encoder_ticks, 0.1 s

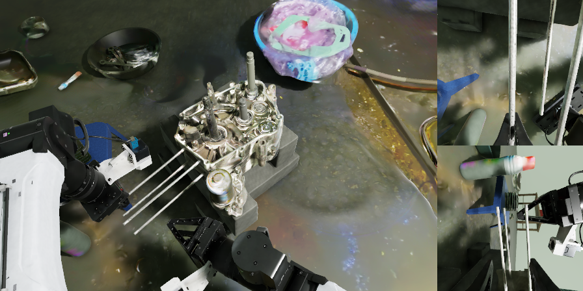R joints 59 63 19 35 -4 -88, 172 124 206, 44 88 -16, 12 12 99, 44. L joints 24 77 77 -86 14 67, 222 241 216, 16 -19 -97, -70 -71 3, 5. Camera -15 -7 738, 58 10 -81, 6 -99 -8
2722,2760,2260,2446,2002,1047,44,2318,2929,2927,1071,2210,2812,5

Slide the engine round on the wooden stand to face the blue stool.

2734,2807,2287,2521,2025,1009,43,2321,2935,2931,1056,2218,2821,0
